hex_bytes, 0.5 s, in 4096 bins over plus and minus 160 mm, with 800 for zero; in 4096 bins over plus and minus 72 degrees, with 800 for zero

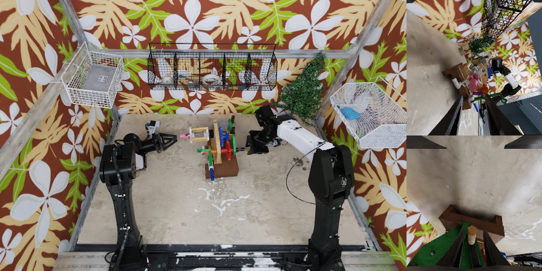R 206 767 562, -31 93 19, 14 25 -96, 33. L -129 738 599, 95 -4 31, 8 -93 -35, 35. Camera 874, 0 77 64, 100 0 0

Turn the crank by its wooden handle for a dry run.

72E79259191784C5A4A118008008008008008009DC
